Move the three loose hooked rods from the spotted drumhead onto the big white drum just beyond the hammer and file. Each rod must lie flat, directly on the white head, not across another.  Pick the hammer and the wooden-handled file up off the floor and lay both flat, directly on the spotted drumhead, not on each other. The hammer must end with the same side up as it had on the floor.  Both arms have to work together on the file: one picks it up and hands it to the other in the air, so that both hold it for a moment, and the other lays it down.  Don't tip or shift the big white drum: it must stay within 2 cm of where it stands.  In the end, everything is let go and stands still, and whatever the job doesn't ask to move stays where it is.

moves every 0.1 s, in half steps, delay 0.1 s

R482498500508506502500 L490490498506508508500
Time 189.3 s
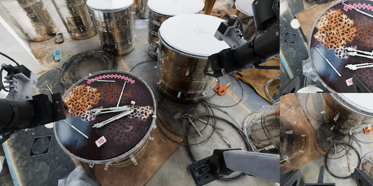C556 R562576328488589543596499528092 L429578289488589543595499530092

R463494500516510502500 L479480493513514513500
R422502499521518507491 L462476487518530522485
R398500500526526510491 L447470482522542530485
R373516510524534512488 L440472482524554532481
R364530523522544513492 L439478490523564534489
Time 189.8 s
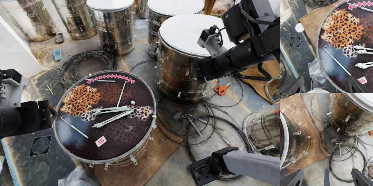C556 R546580325486588546596500529082 L422578285485587547597505522075

R360534528524550514488 L446476496524568532486
R360534530525554516492 L452472502524568530491
R358518528531556519489 L468478505522562521490
R357502527536556524492 L478478505521554517494
R366498523536552520489 L488470506521546515494
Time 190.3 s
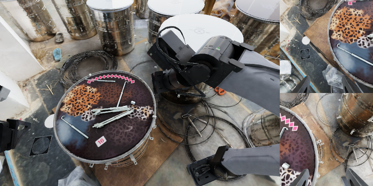C556 R511592323492583555599502512062 L408578280490581558598518492054

R372496521535550518493 L497468505520538513500
R391496519531546515491 L507472506517528508500
R402498515530542511494 L515478505512520501500
R425498514527536508493 L518484504509514498500
R441496509524532503500 L518490502507508495500
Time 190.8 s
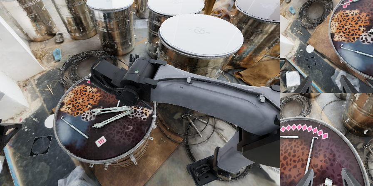C556 R485596324496575566599510494049 L406576281493576564594526480051

R464496506518526500500 L516490500505506495500
R476496505515522495500 L516490500505504495500
R500498502510514492500 L516490500505504495500
R514500501504508491500 L516492500505504495500
R522498501503506488500 L516492500505504495500
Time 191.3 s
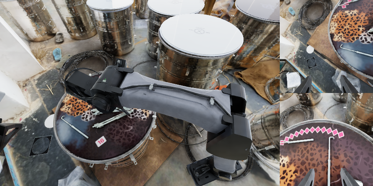C556 R474598324500571571597516484047 L406576281493576564594526479051

R522498503503504488500 L516492500505504495500
R522496503503504488500 L516492500505504495500
R520496502505504489500 L516492500505504495500
R518496502505504489500 L515492499505504495500
R520496502505504489500 L513492499503502495500
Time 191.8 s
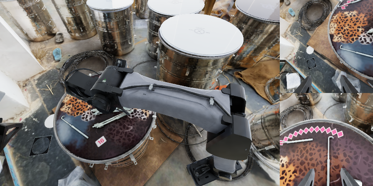C556 R475598324500571571597516484047 L407576281494576565594526478051

R520496502505504489500 L511494496
R520496502505504489500 L507494497
R520496502505504489500 L507494497
R520496502505504489500 L505494497
R520496502505504489500 L505494497
R520496502505504489500 L505494497
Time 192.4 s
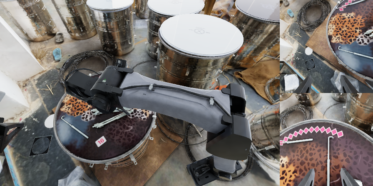C556 R475598324501571571597516483047 L407575281496575566594525478051

R516496504504502491500 L505494497
R512496503504502493500 L505494497
R506498501 L503494497
L502494498
L502494500
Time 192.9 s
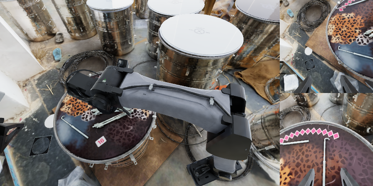C556 R477597324504570572598512482047 L408575281496575566595524478051

L502494500
L502492500
L502492500
L500492500
L500492500
L500492500
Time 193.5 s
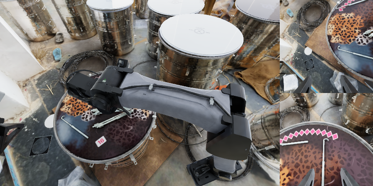C556 R478597324505569572598511482047 L408576281497575566595523478051

L500492500
R489508502 L500492500
R481518504498500498500 L500492502
R474542504495502493500 L500492502
R475562503495502487500 L500492502
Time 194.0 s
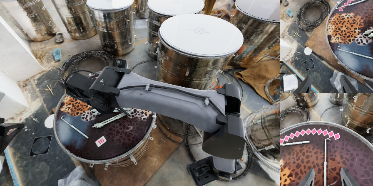C556 R475599325506569572598511482047 L408576281497575566595523478051

R485562501493500484500 L500492500
R494550499495500487500 L500494500
R500532498496500491500 L500494500
R501526496496500491500 L500496500
R503522497495498493500 L500496500
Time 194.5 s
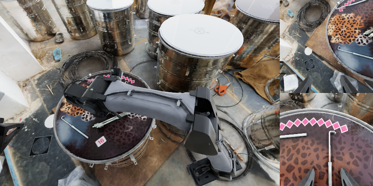C556 R473609325512571570598502481047 L408575281496575566595524478051

R505520497495498493500 L500496500
R509492496498498500500 L500496500
R513468495501498504500 L500496500
R512488494498498500460 L500496500
R511506496497498495460
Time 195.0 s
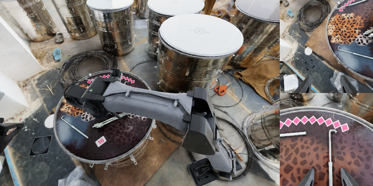C556 R472610325513571570598501481025 L408575281496575566595524478051

R511504496497498495476
R509504496497498497495
R509504496497498497495
R509504496497498497495
R509504496
R509504496
R509504496
R509504496
R509504496
R509504496
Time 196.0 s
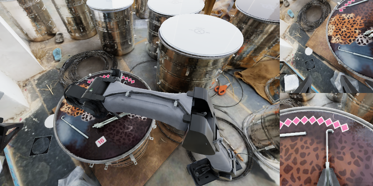C556 R473610325513571570598501481006 L408575281496575566594524478051

R509504496
R509504496497498495495
R507504495497498495495
R507504495497500495495
R507504495497500495496
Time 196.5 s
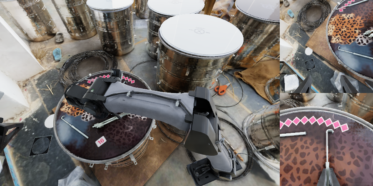C556 R473610325512570570598501482006 L408575281496575566594524478051

R512470494501500506496
R513434495503500515496
R520400492507500524496
R522368495511500535496
R551362518512502538496
R575374541512502536496
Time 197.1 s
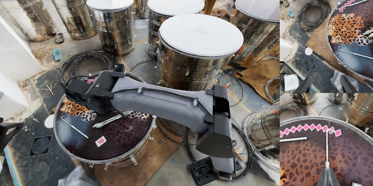C556 R476600324507569572598508483006 L408575281496575566594524478051

R601414570511502525496
R609444590510500519496
R608462596511496513496
R599464596511490513496
R593458597513488513496
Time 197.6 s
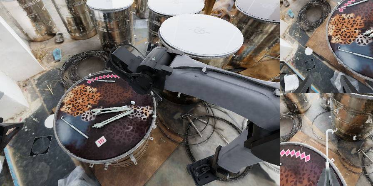C556 R505592336510569571597509478006 L408575281496575566594524478051

R593450599517486514496
R592446601520484513496
R594446603520482511496
R592450609519482508496
R591454613519480506496
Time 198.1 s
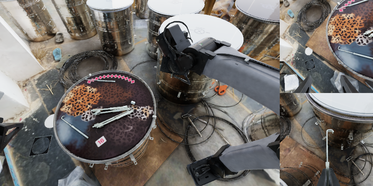C556 R536593354513571569597505477006 L408575281496575566594524478051

R590452619521480505496
R590450627524480503496
R594452630522478503496
R597448635524478501496
R601438633526478502496
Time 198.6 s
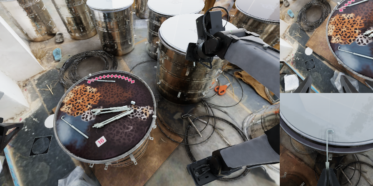C556 R564595371514573567598501478006 L408575281496575566594524478051

R604432632529480500496
R604438628527480500496
R608450621523480499496
R611454617521480497496
R612456613519480496496
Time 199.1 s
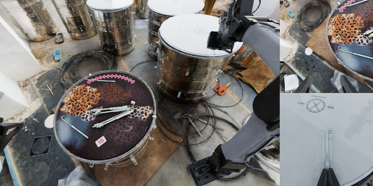C556 R591593389514572568598499481006 L408575281496575566594524478051

R600466604517482498496
R589480596513482499496
R557506576508484502496
R533528561503486503496
R509532541501488506496
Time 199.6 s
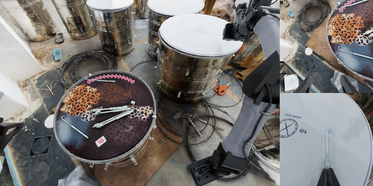C556 R610595403513571569599497484006 L408575281496575566594524478051

R500518537505490505496
R490504537509490506496
R484508533509490506496
R482510533509490506495
R483512531507492506495
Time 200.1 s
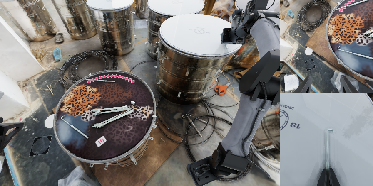C556 R611601404511575565599497486006 L408575281496575566594524478051

R483514531507492506514
R481516531506490508500
R481516531506490508500
R481510529507492506490
R482498533511492507512
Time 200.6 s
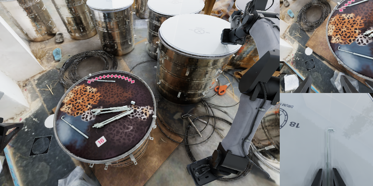C556 R611602404511575565599497487013 L408575281496575566594524478051

R484486533513492505518
R485496531509492506513
R484506527507492506500
R484506527507492506500
R484506527509492506500
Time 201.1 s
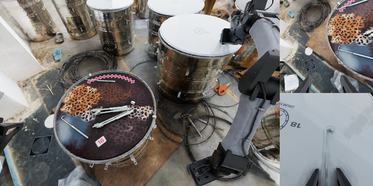C556 R610602404510575565599497487030 L408575281496575566594524478051

R484506527509492506500
R484506527509492506500
R484506527509492506500
R484506527509492506500
R486506528507494506500
R490504524507496504500
R494504519
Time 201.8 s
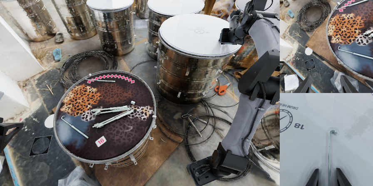C556 R609602406507574567599500490030 L408575281496575566594524478051

R495504515
R497504514
R497504514
R497504512
R499504512
R499504512
R499504512
R499504512
R499504512
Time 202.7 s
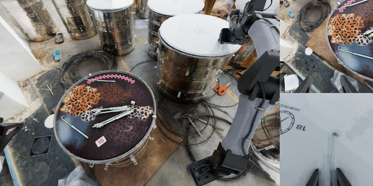C556 R609602406507574567600500490030 L408575281496575566594524478051

R500504510
R500504508
R499504504
R500504502
R500504502
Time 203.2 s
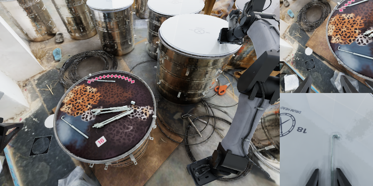C556 R608602407506573568600500491030 L408575281496575566594524478051

R500504502
hold
hold
R500504502
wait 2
R500504498
R500504498
R502458492509502498500
R503412486520502494500
R502378472526502492500
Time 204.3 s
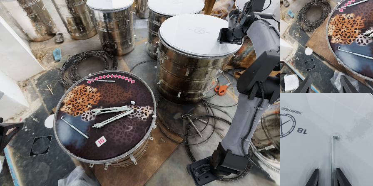C556 R608602408506572569600500491030 L408575281496575566594524478051

R502344455531502491500
R465328439535492489500
R427320432540482488500
R382350431535468491500
R354380440531458491500
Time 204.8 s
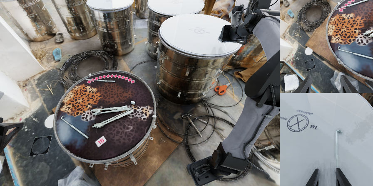C556 R602593400504569572600500495030 L408575281496575566594524478051

R343414442526452492500
R346436439522452493500
R352438438524454493500
R354428438526454494500
R354422438528454496506
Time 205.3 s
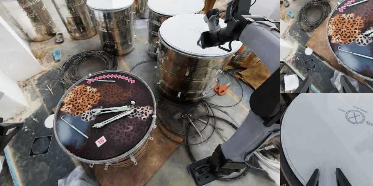C556 R568593389481568571597500526030 L408575281496575566594524478051

R354422438527452498506
R354430437527452500500
R355436435525454499500
R354450437520454500500
R354458440520454500500
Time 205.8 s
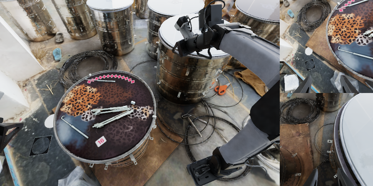C556 R532594377458567560581499558036 L408575281496575566594524478051

R354452447520454502500
R353450453522456503500
R356460449516456504505
R356470449512456503505
R358468448512454503500
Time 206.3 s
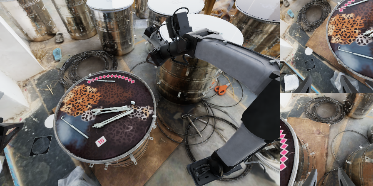C556 R499596364441567545559498581040 L408575281496575566594524478051

R358466446511454505500
R363466445511454505500
R365470443509456504500
R381472447508460502500
R393472449506462501500
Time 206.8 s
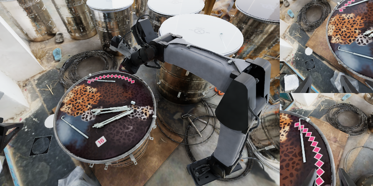C556 R467598354430566527532496595040 L408575281496575566594524478051

R417470457506468501500
R433470462505472503500
R452470469504478501500
R461468473503480503500
R484476480502488500500
